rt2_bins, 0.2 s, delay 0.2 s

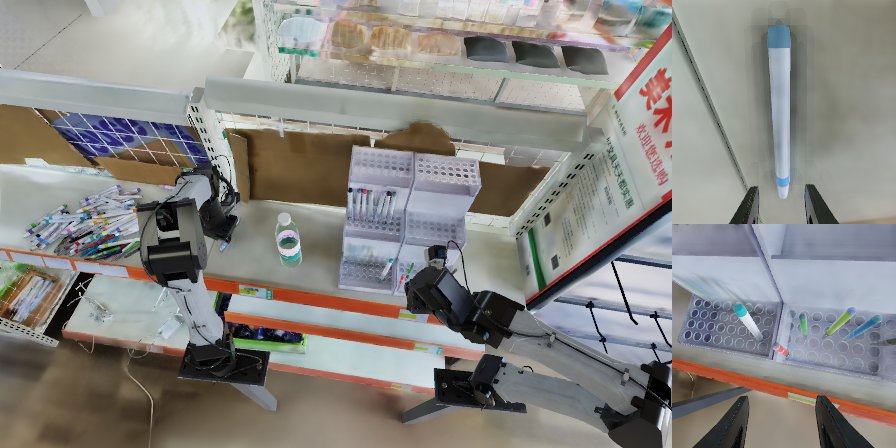R 185 -135 147, 61 23 -76, 14 -97 -19, 48. L 331 394 32, -3 0 -100, -21 -98 1, 33. Camera -157 44 926, 54 3 -84, 9 -100 2

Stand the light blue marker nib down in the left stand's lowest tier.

0 128 128 128 128 128 128 120 130 128 126 129 128 128 163
